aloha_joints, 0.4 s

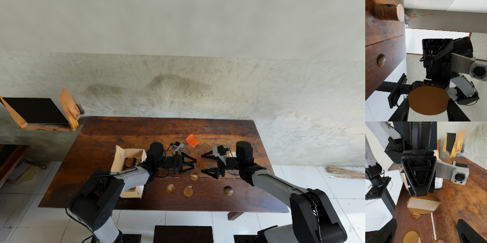R joints 15 87 42 15 -68 -22, 291 -68 199, 7 98 -18, 99 -9 -10, 77. L joints -29 100 46 42 61 -84, 288 -19 198, 0 -100 -10, 6 -10 99, 48. Camera -49 47 867, 67 -2 -74, 0 -100 3
[-0.503, 1.741, 0.798, 0.741, 1.061, -1.459, 0.51, 0.265, 1.521, 0.742, 0.269, -1.185, -0.380, 0.82]

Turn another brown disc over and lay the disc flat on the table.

[-0.506, 1.733, 0.781, 0.926, 1.068, -1.577, 0.44, 0.320, 1.640, 0.686, 0.916, -1.248, -0.024, 0.82]
